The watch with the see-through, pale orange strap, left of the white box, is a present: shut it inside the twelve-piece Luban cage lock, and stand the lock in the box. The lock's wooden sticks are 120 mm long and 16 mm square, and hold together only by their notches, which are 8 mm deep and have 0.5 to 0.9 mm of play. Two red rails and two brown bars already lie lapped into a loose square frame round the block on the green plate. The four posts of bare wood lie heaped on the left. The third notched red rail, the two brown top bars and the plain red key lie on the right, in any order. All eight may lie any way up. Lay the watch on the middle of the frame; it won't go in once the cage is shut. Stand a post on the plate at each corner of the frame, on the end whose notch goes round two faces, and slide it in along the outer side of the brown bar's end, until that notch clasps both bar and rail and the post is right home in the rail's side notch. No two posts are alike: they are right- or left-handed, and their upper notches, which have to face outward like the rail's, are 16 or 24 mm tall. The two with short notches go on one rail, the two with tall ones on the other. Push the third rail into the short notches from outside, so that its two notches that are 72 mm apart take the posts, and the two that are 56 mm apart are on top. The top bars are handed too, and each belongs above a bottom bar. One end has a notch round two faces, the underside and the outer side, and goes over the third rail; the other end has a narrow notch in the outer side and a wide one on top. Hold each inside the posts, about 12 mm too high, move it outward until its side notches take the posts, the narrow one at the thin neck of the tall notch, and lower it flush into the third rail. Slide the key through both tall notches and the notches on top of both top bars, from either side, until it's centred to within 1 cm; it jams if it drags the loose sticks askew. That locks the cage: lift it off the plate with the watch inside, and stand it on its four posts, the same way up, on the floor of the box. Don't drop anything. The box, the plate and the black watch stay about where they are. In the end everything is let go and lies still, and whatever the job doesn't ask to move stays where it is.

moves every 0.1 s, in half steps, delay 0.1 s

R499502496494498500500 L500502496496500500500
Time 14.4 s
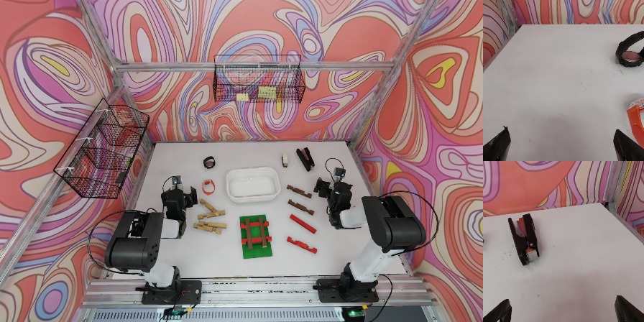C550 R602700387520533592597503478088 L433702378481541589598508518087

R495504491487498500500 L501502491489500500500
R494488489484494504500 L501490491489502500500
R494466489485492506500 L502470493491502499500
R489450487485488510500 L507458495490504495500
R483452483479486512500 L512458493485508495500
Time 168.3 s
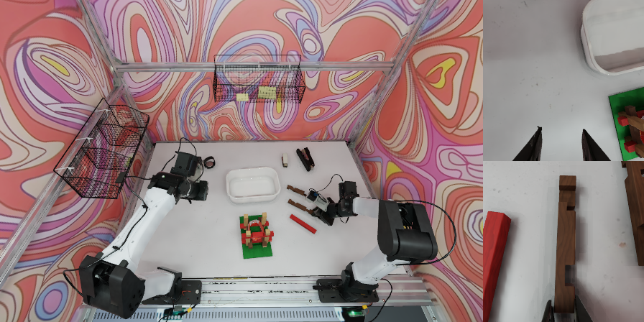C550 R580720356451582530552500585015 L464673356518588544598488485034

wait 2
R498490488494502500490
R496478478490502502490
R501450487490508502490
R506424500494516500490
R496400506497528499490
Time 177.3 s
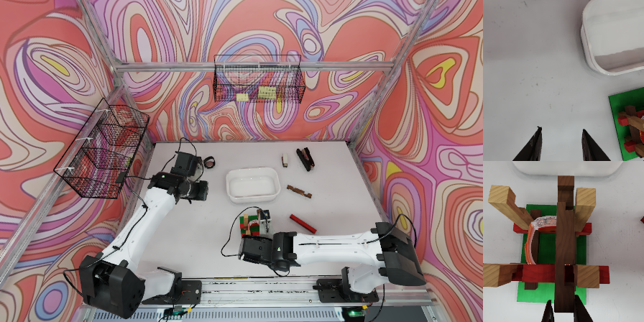C550 R521695319493582557599501511015 L464673356518588544598488485034

R506500500
R504500500
R504500500
hold
hold
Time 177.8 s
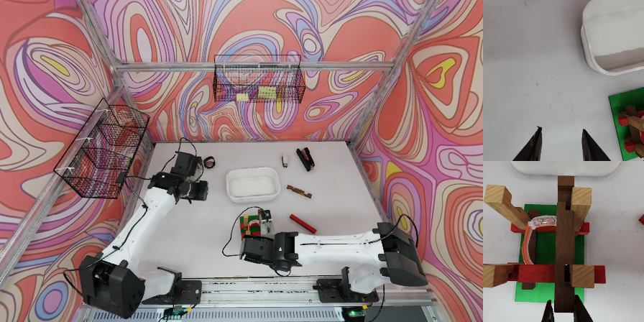C550 R522695319493582557599500511015 L464673356518588544598488485034

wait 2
R506498500497500499490
R510498498
R508500499496500500490
R504502499
R501508497
R501514497
R501518497
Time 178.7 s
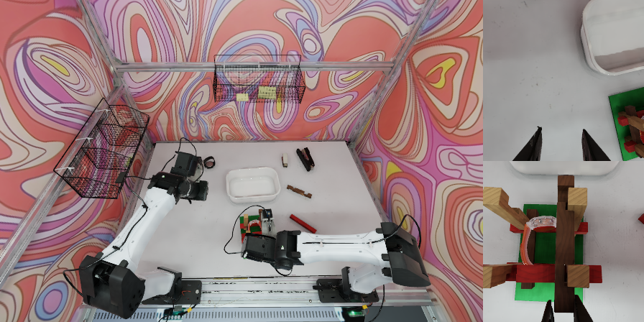C550 R523695319493583556599502511015 L464673356518588544598488485034

R500518496
R497516497
R497514497
R499512496
R499510496
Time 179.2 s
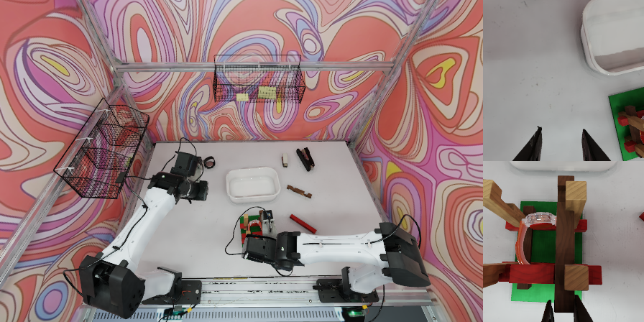C550 R523697319493583555599502511015 L464673356518588544598488485034

R499510496
R499510498
R499510498
R499508498
R499508498
R499506498
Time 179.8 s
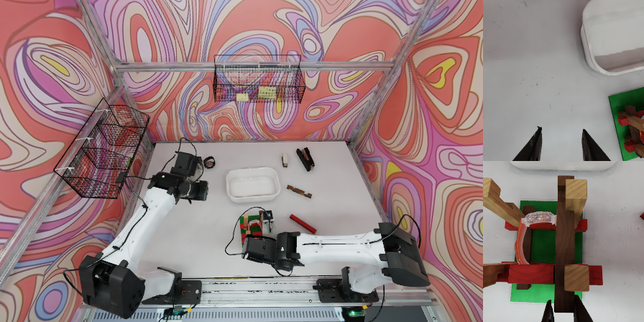C550 R523698319493583555599501511015 L464673356518588544598488485034

R500504500
hold
hold
R500502500499500498520
R500502500500500500520
R499500498500500500517
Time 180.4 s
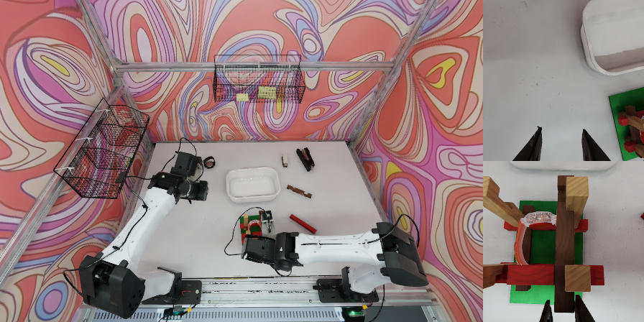C550 R523698319493583556599501511026 L464673356518588544598488485034

hold
hold
hold
R509486490499502498500
R520478480500502494500
R513454465497490493500
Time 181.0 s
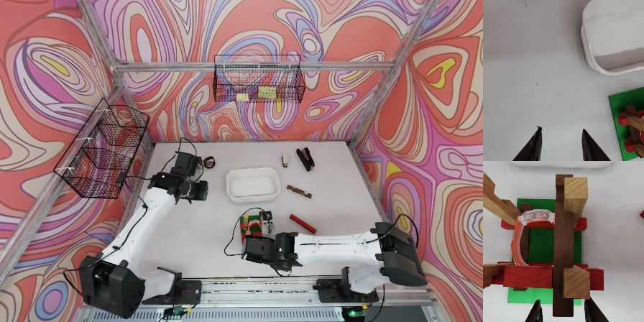C550 R524699318495583555599499510034 L464673356518588544598488485034

R500432455498480494500
R507410480496470500500
R526406505494462500500
R546428538495458498500
R552450558496458495500
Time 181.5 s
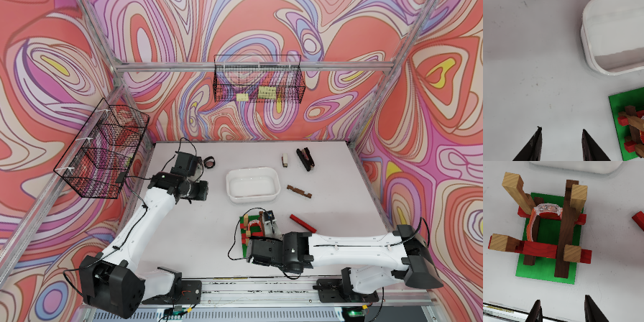C550 R526687315488585552597499523034 L464673356518588544598488485034

R535478542497464493500
R528498541496462491500
R523502549496460495500
R519500546497466499500
R518496553501464502500
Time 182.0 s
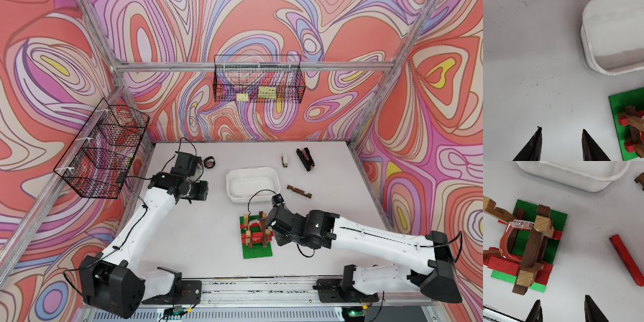C550 R538684328486588546593496536034 L464673356518588544598488485034

R512496555503460503500
R512500555503464503500
R512500562503464503500
R511500564503462503500
R510504567503464503500
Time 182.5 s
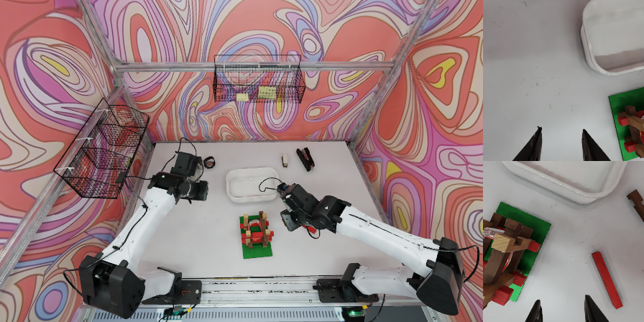C550 R544685338481589542587496548034 L464673356518588544598488485034

R512512570503464501500
R508514574503462503500
R511510579503462503500
R508506584506462504500
R505502588506460504500
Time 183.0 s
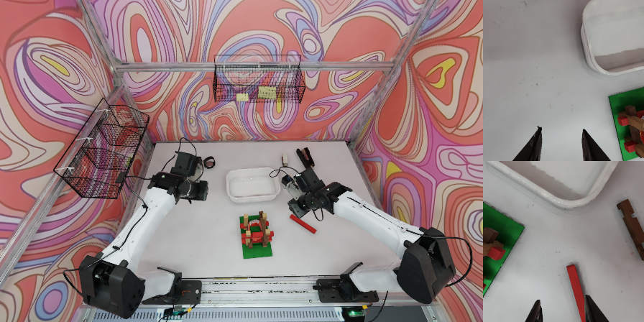C550 R553692351479592534581496559034 L464673356518588544598488485034

R508506589508460504500
R499498565508468505500
R497504561508468505500
R501508566506468504500
R508516583503466503500
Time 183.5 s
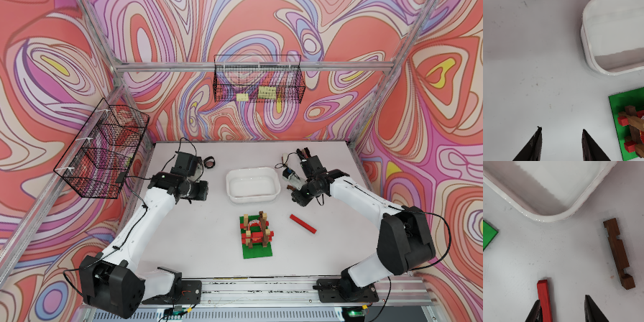C550 R558696364476593528571497570034 L464673356518588544598488485034

R514526589503468501500
R510530584501466502500
R506530573501466502500
R499516548501472504500
R495514538501476504500
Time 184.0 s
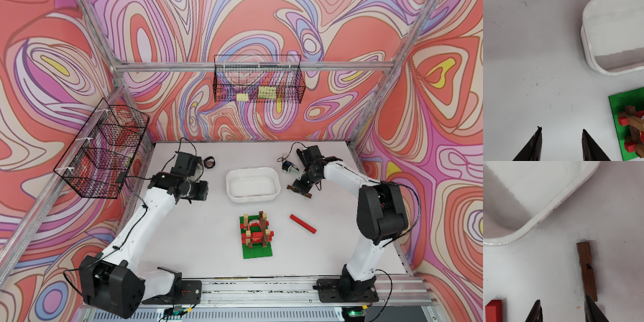C550 R562705380474594522560498580034 L464673356518588544598488485034

R491514533502478506500
R491516540502480506500
R496518534500482504500
R496514529500486504500
R493504520502488506500
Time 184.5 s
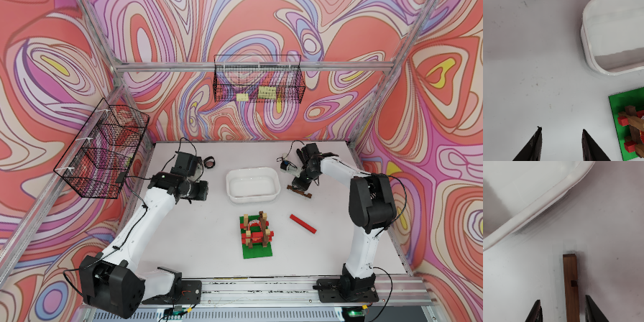C550 R563709386473594519553498585034 L464673356518588544598488485034

R490504512500490506500
R486506508500490506500
R484512508500490506500
R482514509500490504500
R481514511500490506500
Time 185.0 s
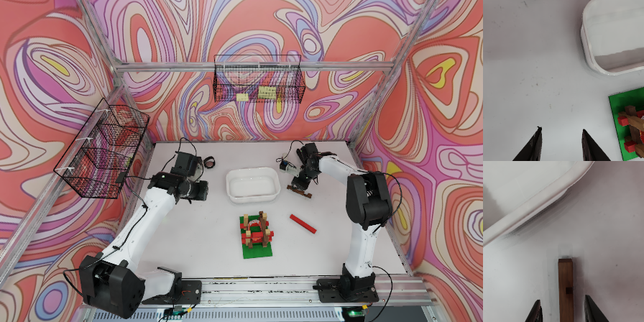C550 R562711387473595517550499587034 L464673356518588544598488485034

R483506513500490506500
R485500512502492506500
R486494509503492507500
R486494508503494507500
R488496507503494507500
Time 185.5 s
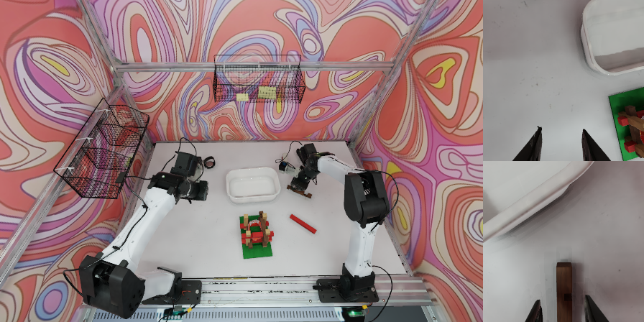C550 R562713388473595516548499587034 L464673356518588544598488485034

R488496507502494506500
R489496506502496506500
R491498505
R494500502
hold
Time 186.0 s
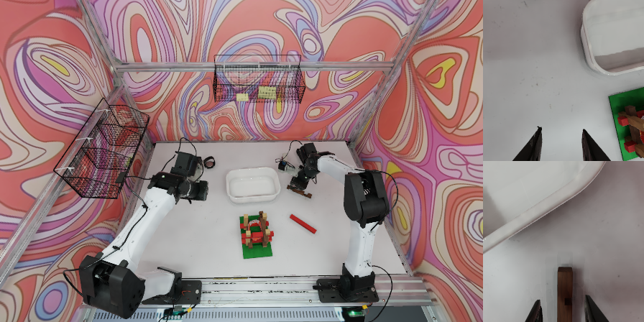C550 R561713389470594516547500588034 L464673356518588544598488485034

hold
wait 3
R497510503
R494520507
R494520507502502499500
R491520505
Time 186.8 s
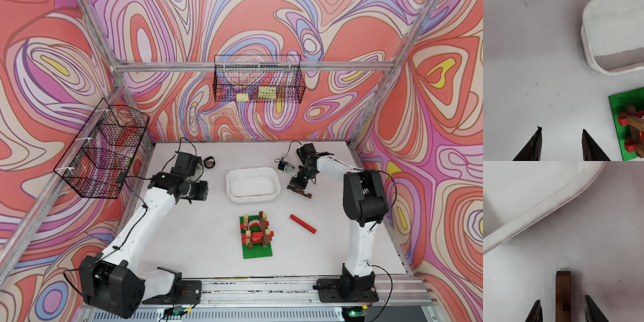C550 R560714389469594516546500589034 L464673356518588544598488485034

R491516504
R493518498
R495524493
R496528491495502498500
R498528490495502498500
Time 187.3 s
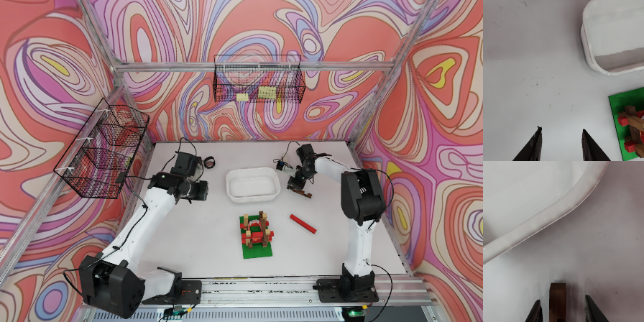C550 R559716392469593519546498589034 L464673356518588544598488485034

R499528485493502498500
R499526485493504498500
R499520485495504498500
R499518485495502498500
R501516485495502498500
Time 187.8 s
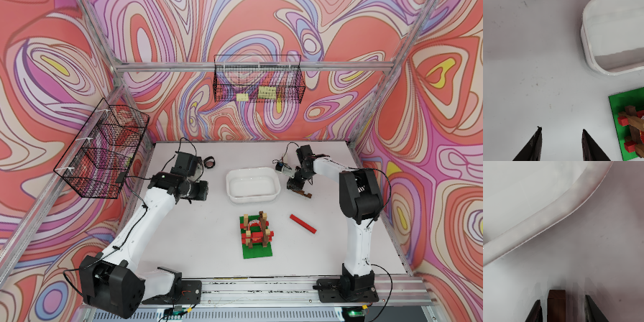C550 R558718392469593518546498589034 L464673356518588544598488485034

R503516484493502498500
R503516484493502498500
R503516484493502498500
R503514486495502498500
R502510489
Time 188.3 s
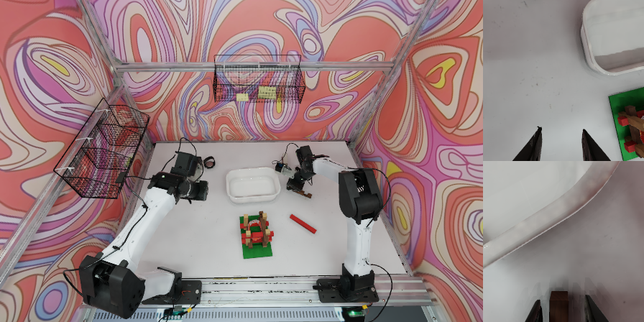C550 R558719391469593517546499589034 L464673356518588544598488485034

R500504494
R500500500
hold
hold
hold
R503498501500500500466
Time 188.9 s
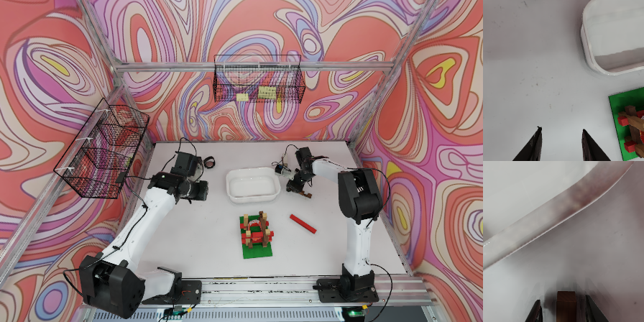C550 R558720390469594516546500589034 L464673356518588544598488485034

R501498502500500500466
R501498502500500500487
R501498502500500500486
R501498502500500500486
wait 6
R500492500 L509496507507492497500
R500486496498502501490 L516492515512486493500
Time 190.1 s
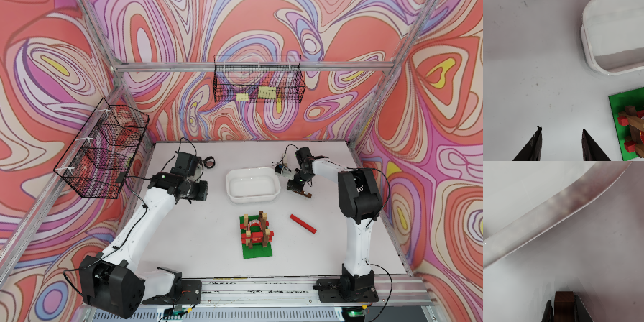C550 R558720390470594516546500589015 L464673356518588544598488485034

R501480491496502501490 L521488522518480491500
R500474489 L522484526522478490500
R500448494496508508490 L540478521528474483500
R497422497496514512490 L556478518535470478500
R489396493494522524490 L567474509537468469500
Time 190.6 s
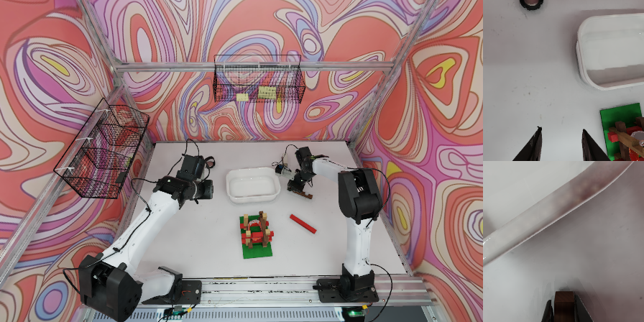C550 R558719388470595512548504588015 L469673358518583553598484493034

R481380484493526533490 L567466509540466464500
R476380471489530538490 L561460509538464458500
R471390464486530542490 L558456506536464452500
R459400460482530543490 L553456499534466449500
R453406456480528544490 L551454494531468446500
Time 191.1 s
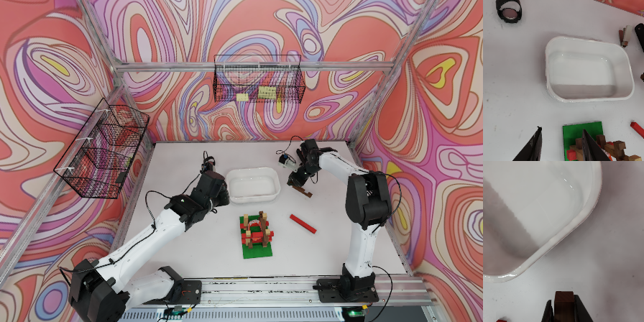C550 R555704386457590512559518579015 L484671355524568569594465501034

R448412453478528544490 L547452489528472443500
R447416449476526545490 L544450486525472441500
R447422449473526547490 L538454481522474440500
R443426451473524547490 L536454478520476439500
R439428450471522547490 L529456474517478438500
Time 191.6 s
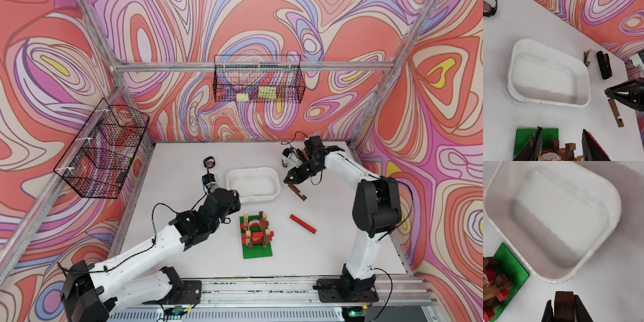C550 R548691379440579510566542563015 L494666349534549580579439505034

R436428454473520547490 L526454473515480437500
R434426461473518547490 L521456471510482436500
R433426463473516547490 L520458469508484435500
R432426466473514547490 L515462467506484436500
R429428465471514547490 L512464463504486437500
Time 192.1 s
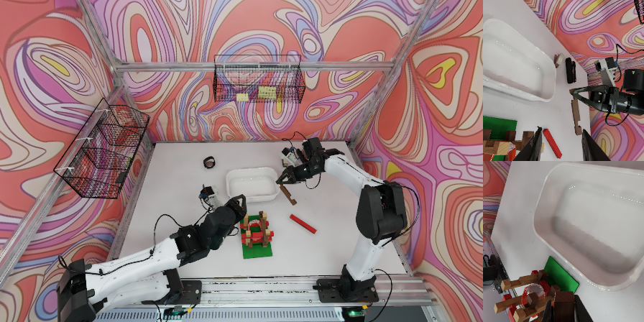C550 R537684373424565504561568542015 L501662342543532585553416505034

R428426467471512547490 L508466465500488438500
R429424469471512547490 L504468466499490441500
R427424472472510545490 L501470470498490443500
R427424472473508542490 L500474470497492446500
R428422474473506542490 L498476473496492448500
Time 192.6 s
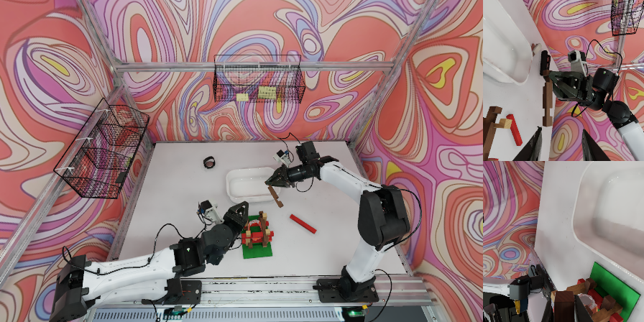C550 R524677367412548500547586518015 L504659333549518586524403507034

R431422475475504541490 L496478474494494449500
R431424475474502540490 L495480476492496452500
R433424474475502537490 L494484479493496453500
R452430480487500528490 L494486485496496465500
R458436479490500525490 L497488486496498472500
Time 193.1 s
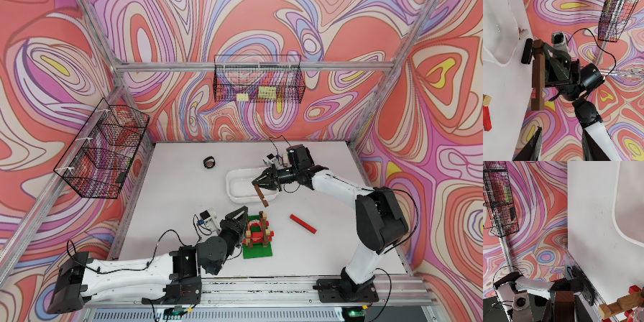C550 R511672363405531496531595496015 L505657328551508585498401511034

R463440480493500522490 L498488488495500476500
R463448475493498520490 L498492488496500478500
R469452475496496517490 L498494490497502480500
R477456479499498515490 L498498494497500486500
R482462481500498513490 L499498498498500488500
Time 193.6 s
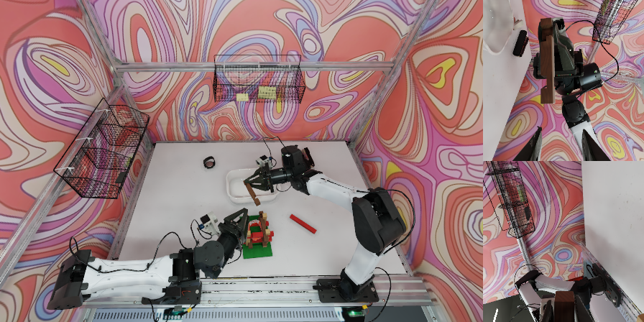C550 R504666361403523494523596486015 L505656326552504585487402513034

R484466480502496512490 L500498500499500492500
R484468480504496511490 L501502502498500494500
R485470482506496511490 L501504502
R484472480505496509490 L503506501499500496500
R489476483505498509490 L503506501
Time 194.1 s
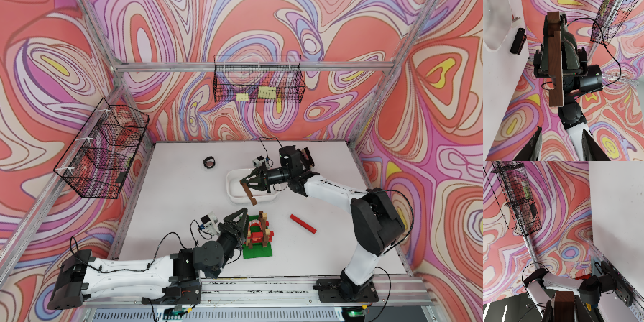C550 R500664359402519492520596482015 L505655326552503585483402514034

R493478488507498508490 L501506502
R499480492509500507490 L500504500
R500482494509500507490
R502484493508500505490
R501484491510500505490
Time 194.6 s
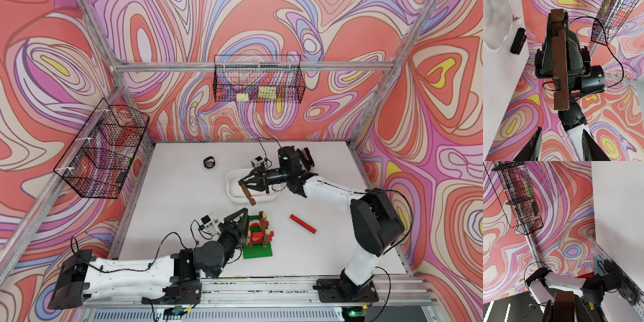C550 R499663358402518491519596481015 L505655326552503585483402514034

R502484493508498505490
R500482494508500505490
R500480496508500504490
R500484496505500502490
R500492500
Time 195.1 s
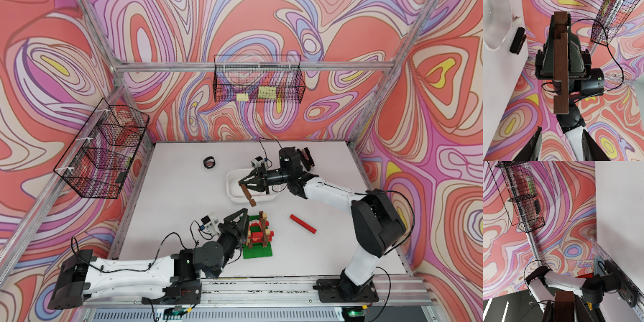C550 R499662357402516491517597484015 L505656326552503585482403514034

hold
hold
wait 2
L508500505
L518496513502502499500
L519496516
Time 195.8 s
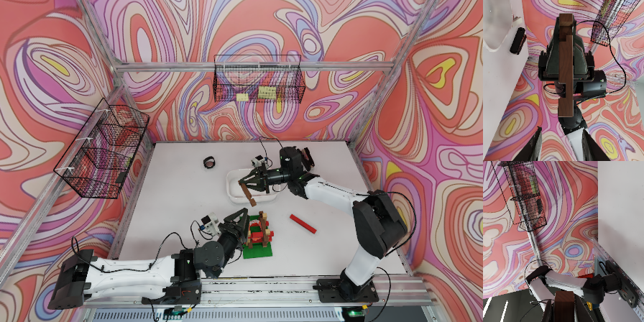C550 R499661357402516492517597485015 L506656327552503585483403514034

L516488515503504497500
L516482513504504494500
L518480513504504494500
L518480514503504497500
L518478514503504497500
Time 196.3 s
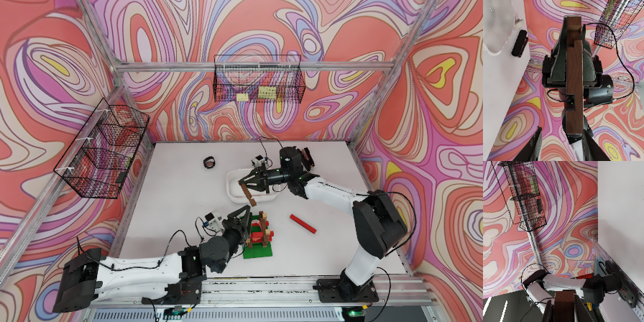C550 R499661357402516492517597485015 L508659331551504586483403515034

L514474510505504496500
L516472509504504494500
L516472509505504496500
L517472511505504496500
R497502497 L518474508503504497500
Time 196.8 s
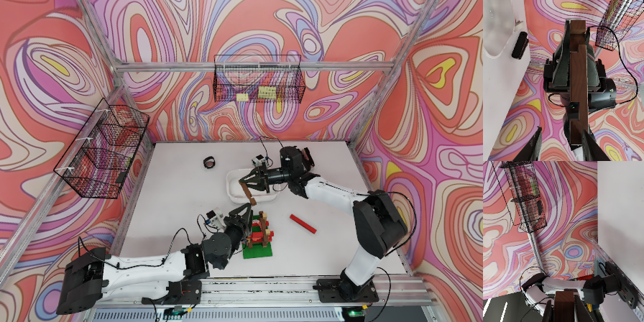C550 R500661358402516493517597485015 L508659333551504586483403515034

R495502493 L517474506504504499500
R495502491 L518474504504506499500
R495502491 L518474502504506499500
R494502489 L517474500505506496500
R495502491 L517474500505506496500
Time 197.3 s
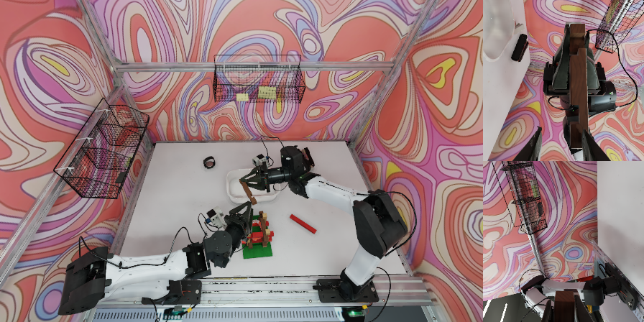C550 R500661358402516494517597485016 L508659334550504587483403515034

R495502491 L517472500505506496500
R495502491 L515474499503506497500
R496502491 L512476498503506497500
R497506493 L509480496503506497500
R499506496 L506482498502504495500
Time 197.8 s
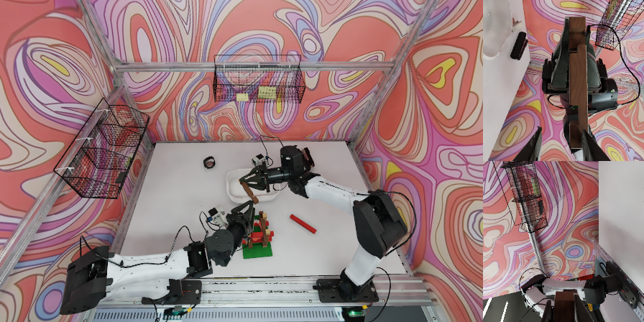C550 R500660358402516492517597485016 L510658335551504586484402514034

R499508498 L502484499
R501508502 L500486500
R501508504 L498488501
R501508504 L497490499
R501506504 L497492499
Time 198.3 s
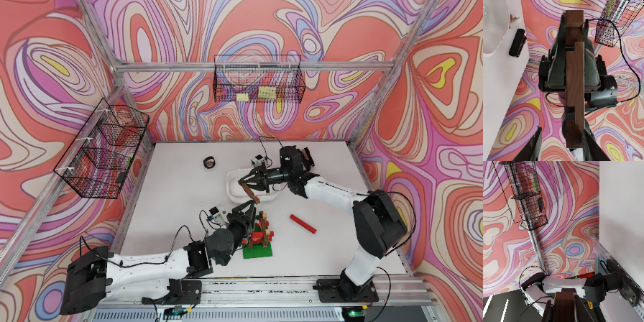C550 R499660357402515491517597485016 L511657335552504585484402514034

R503506501 L497492499
R503506501 L498494501
R503506503
R511500513 L492526501496496508500
R512498515 L491526504496494508500
R511498513 L491526504496494508500
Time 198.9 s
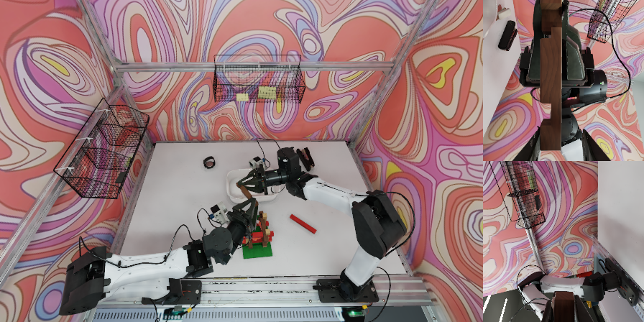C550 R498661355402516490518597485016 L512653334554499584479403513034

R509500512 L492526501496496508500
R508500510 L492526501496496508500
R504498505 L494522500498498507500
L496516501498498505500
L498510501
L500506500
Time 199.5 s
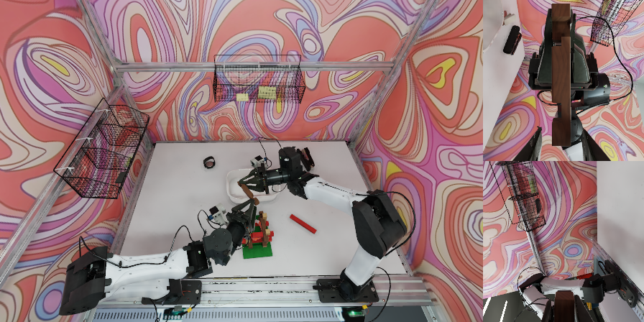C550 R499661357402516491518597485016 L511655334553501585481403513034

hold
hold
hold
hold
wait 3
L502500499500500500466
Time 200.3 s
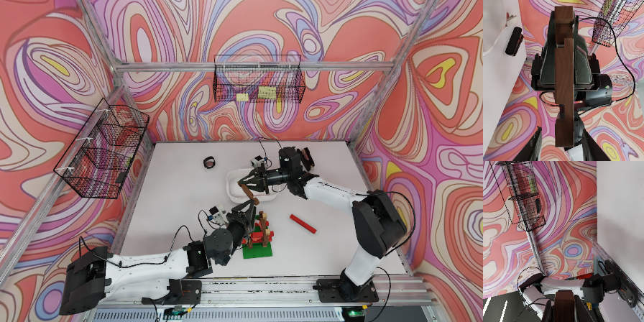C550 R499661357402516491518597485016 L511656334553502585482403514034

L502500499500500500466
L500502500501500502486
L500502500501500502486
L500502500501500502486
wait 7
R499498498500498500520
R499498498500498500520
R499498498500500500516
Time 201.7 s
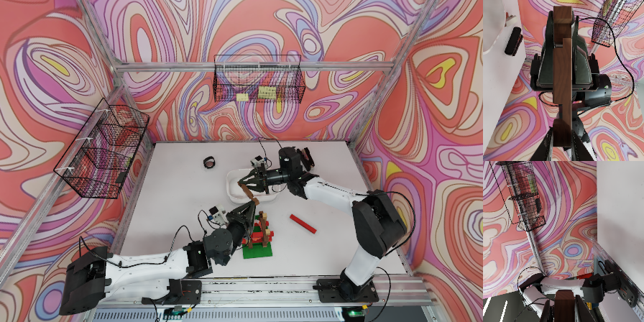C550 R499661356402516491518597484026 L511656334552502585482403513015

hold
L503496501
L503496501
R515500501504500499500 L502494499
R532502499 L502494499
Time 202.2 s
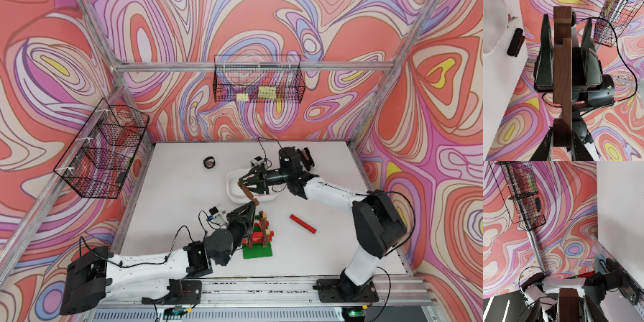C550 R499661356402516490518597483034 L511657335552503585483402513015

R554504501511500496500 L502512493497504514490
R570502499517502494500 L504530488494506530490
R577506488527502488500 L503530484494510541490
R578512475535500485500 L504516482493512543490
R579528466539500479500 L503506480493514545490
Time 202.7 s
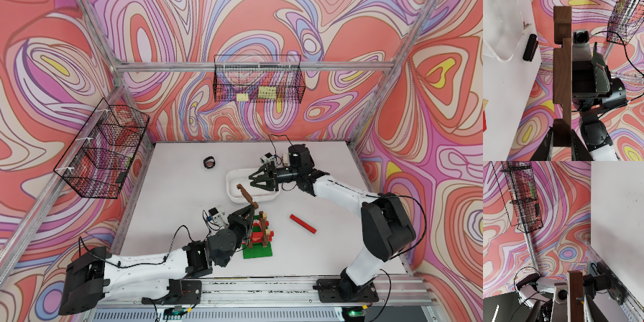C550 R509661359402520496520598492034 L510661334552513584497401516015

R583544460540500476500 L505506479492514548490
R585554459539500473500 L502514478491516550490
R585558459541500472500 L500518478490514553490
R563548468530500478500 L498518484492512541490
R562550466529498476500 L498518484492512541490
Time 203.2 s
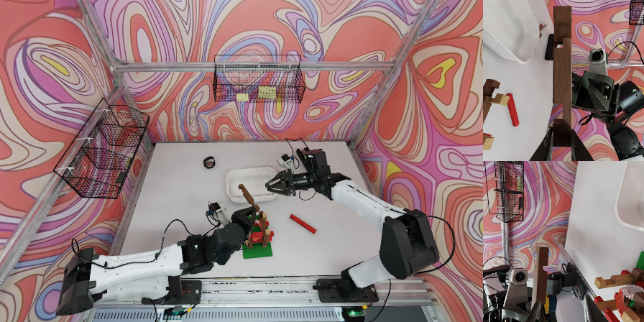C550 R524666354405532504532594515034 L511661331553529580524405519015

R566552465531498474500 L498520484493512543490
R558544467526498478500 L499512485494510534490
R561548464528498477500 L500510483494510534490
R564552461529496474500 L496514482493512539490
R558548466523498476500 L499510485494510534490
